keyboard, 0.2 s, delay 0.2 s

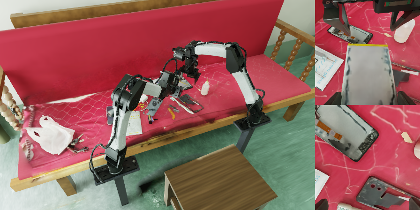R 196 828 1084, 4 100 8, 90 0 -43, 91. L 115 801 970, 46 53 71, 83 1 -55, 64. Camera 925, 0 69 72, 100 0 0

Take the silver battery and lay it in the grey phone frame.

R> a4 f4 s11 k1 e3 j1 L> a1 r1 x41
